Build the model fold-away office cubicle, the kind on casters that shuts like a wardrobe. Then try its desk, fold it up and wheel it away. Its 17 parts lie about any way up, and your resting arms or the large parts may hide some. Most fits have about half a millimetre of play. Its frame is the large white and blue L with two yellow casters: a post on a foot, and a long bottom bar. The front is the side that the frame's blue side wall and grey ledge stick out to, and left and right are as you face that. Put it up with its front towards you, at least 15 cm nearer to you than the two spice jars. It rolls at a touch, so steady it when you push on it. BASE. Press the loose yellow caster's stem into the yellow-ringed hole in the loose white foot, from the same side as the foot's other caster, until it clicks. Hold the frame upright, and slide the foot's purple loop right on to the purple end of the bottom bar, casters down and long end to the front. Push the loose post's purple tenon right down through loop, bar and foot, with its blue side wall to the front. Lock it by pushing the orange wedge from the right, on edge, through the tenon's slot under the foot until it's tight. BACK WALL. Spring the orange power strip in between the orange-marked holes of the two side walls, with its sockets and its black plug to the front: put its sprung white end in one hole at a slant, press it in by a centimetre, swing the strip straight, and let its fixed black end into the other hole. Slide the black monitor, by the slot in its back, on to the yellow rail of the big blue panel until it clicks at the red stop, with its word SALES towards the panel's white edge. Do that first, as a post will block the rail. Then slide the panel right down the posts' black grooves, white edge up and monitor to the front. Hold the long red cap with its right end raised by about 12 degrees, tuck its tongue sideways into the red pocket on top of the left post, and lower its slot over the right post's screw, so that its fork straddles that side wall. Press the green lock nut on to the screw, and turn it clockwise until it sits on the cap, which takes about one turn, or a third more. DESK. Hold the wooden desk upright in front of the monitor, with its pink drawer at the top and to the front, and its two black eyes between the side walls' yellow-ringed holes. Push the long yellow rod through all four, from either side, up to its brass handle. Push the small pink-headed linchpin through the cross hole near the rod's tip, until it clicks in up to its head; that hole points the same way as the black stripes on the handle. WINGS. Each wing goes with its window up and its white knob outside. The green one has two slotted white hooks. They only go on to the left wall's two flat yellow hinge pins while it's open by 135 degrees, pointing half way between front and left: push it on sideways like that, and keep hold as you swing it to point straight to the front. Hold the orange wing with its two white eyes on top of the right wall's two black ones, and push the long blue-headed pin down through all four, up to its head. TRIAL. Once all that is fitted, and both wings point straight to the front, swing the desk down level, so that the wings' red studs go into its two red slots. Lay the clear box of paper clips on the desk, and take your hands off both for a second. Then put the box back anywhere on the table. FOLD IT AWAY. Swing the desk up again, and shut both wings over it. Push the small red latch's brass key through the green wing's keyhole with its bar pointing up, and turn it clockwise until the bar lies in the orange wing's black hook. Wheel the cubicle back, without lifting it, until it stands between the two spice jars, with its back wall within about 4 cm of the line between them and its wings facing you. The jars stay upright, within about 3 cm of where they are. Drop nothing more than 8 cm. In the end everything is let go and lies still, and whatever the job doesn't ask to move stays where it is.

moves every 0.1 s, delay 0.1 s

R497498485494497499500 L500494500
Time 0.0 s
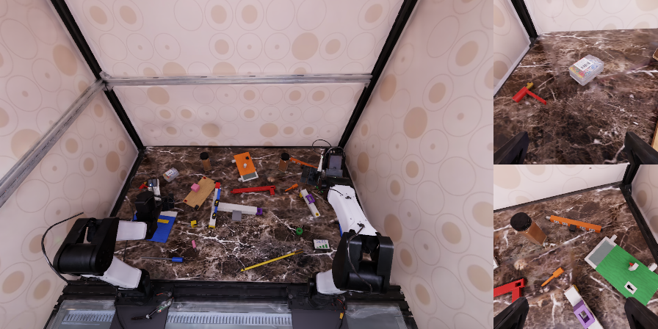C551 R567678381507571570597510480093 L396704374482544588598511514094

R494495470487494498500 L500487500
R494494472488494498500 L500487500
R493485468487492498500 L500474502
R491484463486490498500 L500466503
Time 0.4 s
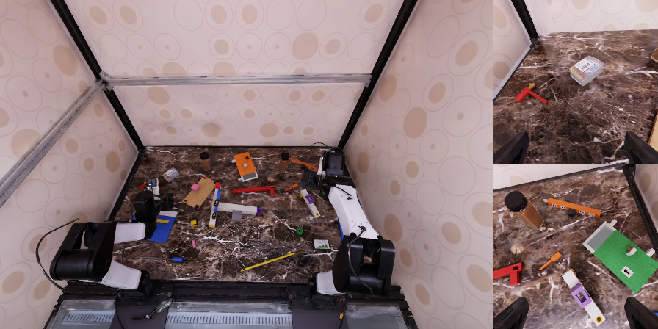C551 R566679374506579561598507482093 L396701373482544588598511514094

R490484455482488497500 L500462498494501499500
R489485449480488497500 L500464492487502498500
R491488459484490498500 L500483489484502497500
R489490456483490498500 L501498481477502496500
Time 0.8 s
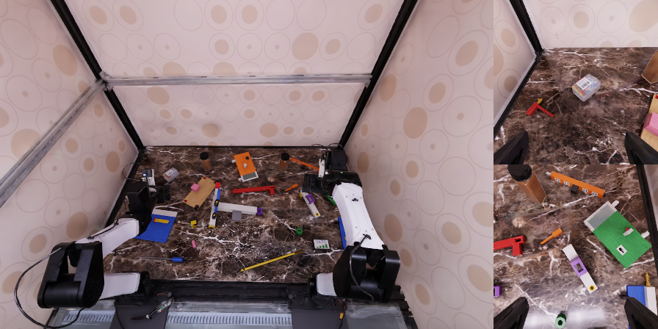C551 R565675363503588548599502490093 L396684374483544588599511513094

R488491453481489498500 L500508474472503496500
R490490462485490499500 L501506478477503496500
R494491474491493499500 L501495475478503496500
R496493484495496500500 L502493471476503495500
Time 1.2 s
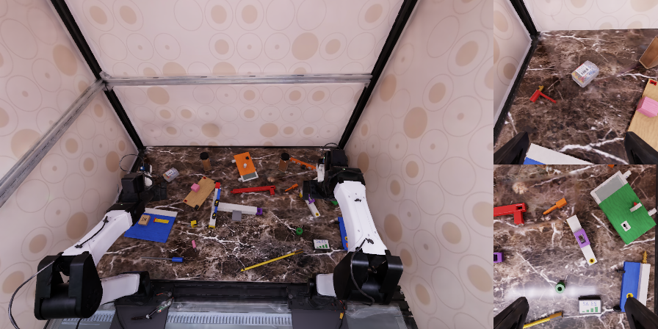C551 R562674353501594535600500497093 L396684370486562577599510510094

R497493490498497500500 L502488467473504495500
R497492494 L502486464472504494500
R497491497 L503497468477504496500
R497492498 L504504467476504495500
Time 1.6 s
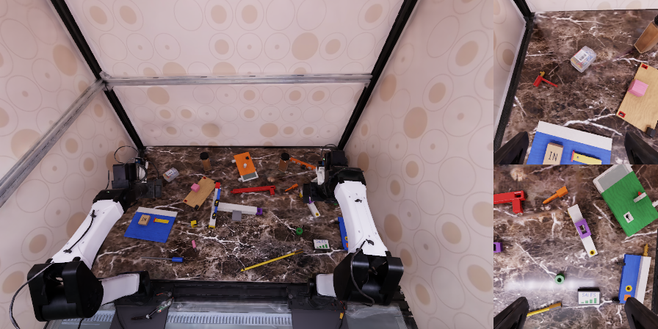C551 R562674351501595532600500499093 L396675364491575565600507506094

R498495499 L504506468477504495500
R498498499 L503499472479503495500
L502497478485503497500
L503498480486503497500
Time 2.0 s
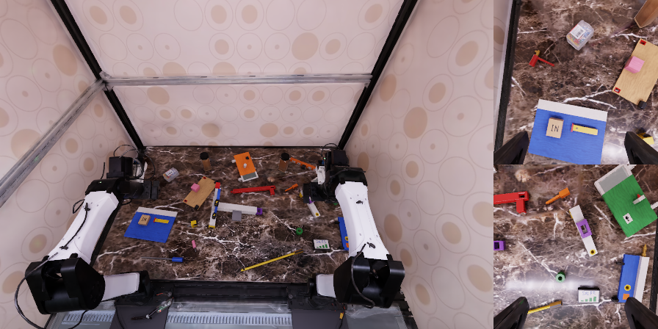C551 R562672350500594533600500500093 L396675358495586551600504503094

L502500481486502497500
L502497484487502497500
L501496485489502497500
L501496484489502497500
